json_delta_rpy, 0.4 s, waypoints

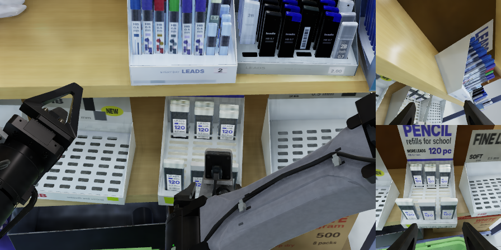R 157 -40 123, 95 -9 -31, -9 -100 1, 59. L 187 154 270, 92 -40 2, -22 -48 85, 62. Camera -251 9 717, 67 -1 -74, -1 -100 1

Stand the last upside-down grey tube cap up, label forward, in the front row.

{"done": true}
